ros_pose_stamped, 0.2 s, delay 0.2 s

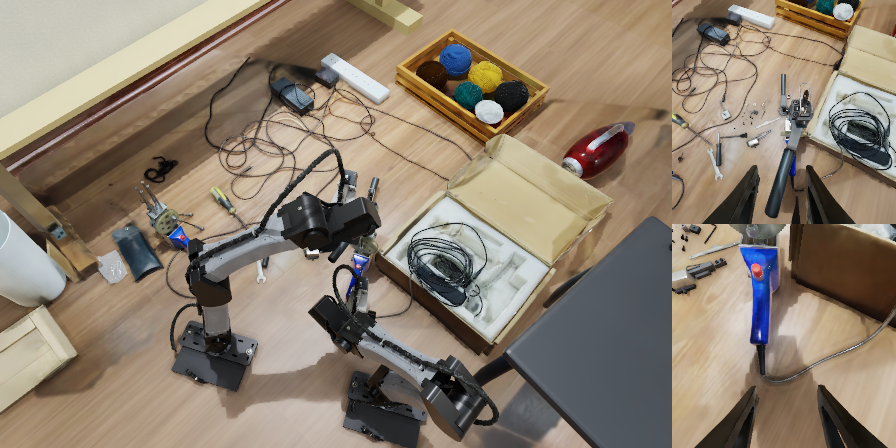R 164 -103 81, 63 1 -78, 3 -100 1, 53. L 275 -37 348, 71 0 -71, -1 -100 0, 42. Camera -264 -190 1260, 48 16 -86, 29 -96 -1
right_pose: {position: {x: 0.1641, y: -0.1027, z: 0.0809}, orientation: {x: 0.943, y: 0.015, z: 0.332, w: 0.000}}
right_gripper: {position: 0.0532}
left_pose: {position: {x: 0.2753, y: -0.0373, z: 0.3482}, orientation: {x: 0.924, y: -0.002, z: 0.383, w: 0.002}}
left_gripper: {position: 0.0422}

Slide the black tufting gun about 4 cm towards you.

right_pose: {position: {x: 0.1764, y: -0.0827, z: 0.0783}, orientation: {x: 0.929, y: -0.011, z: 0.370, w: -0.010}}
right_gripper: {position: 0.0527}
left_pose: {position: {x: 0.2810, y: -0.0535, z: 0.3508}, orientation: {x: 0.914, y: 0.012, z: 0.404, w: -0.012}}
left_gripper: {position: 0.0415}
